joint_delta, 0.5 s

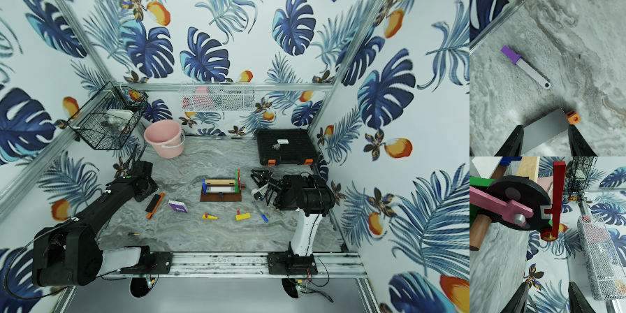R joints 0 118 32 87 -56 -90, 385 -162 115, 54 84 1, 1 -1 100, 42. L joints 8 78 50 -41 -20 -41, 288 371 102, 31 36 -88, 73 -68 -2, 46. Camera -56 -61 808, 63 0 -78, 0 -100 0

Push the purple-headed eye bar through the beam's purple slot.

R500500500500500500501 L592593551480454333501
